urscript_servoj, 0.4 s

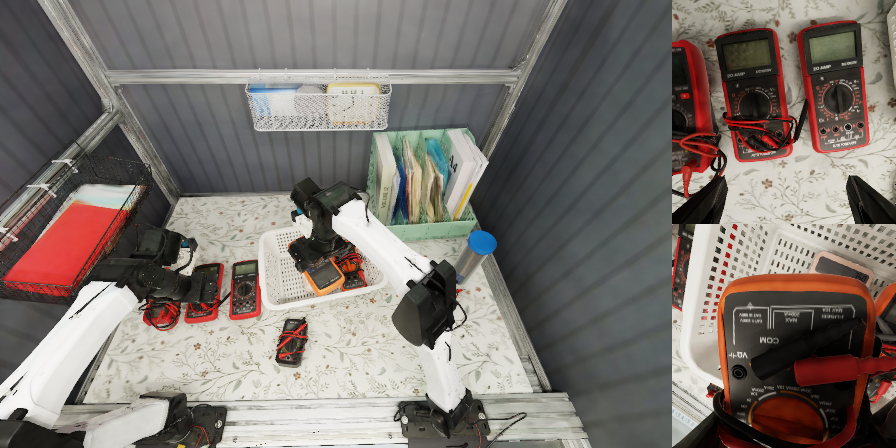R joints 39 121 125 -83 -8 6, 329 -7 182, 5 23 -97, 56 -81 -17, 78. L joints -4 71 61 -61 -2 -4, 266 290 149, 32 0 -95, 0 -100 0, 85. Camera -52 -58 798, 63 -1 -77, -2 -100 0
servoj([0.6729, 2.1086, 2.1884, -1.4519, -0.1462, 0.1081]) # right
rq_move(26) # right
servoj([-0.0619, 1.2364, 1.0661, -1.0665, -0.0374, -0.0613]) # left
rq_move(7) # left

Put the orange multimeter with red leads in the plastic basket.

servoj([0.7560, 2.3968, 2.4177, -1.3400, -0.0290, 0.5890]) # right
rq_move(145) # right
rq_move(6) # left
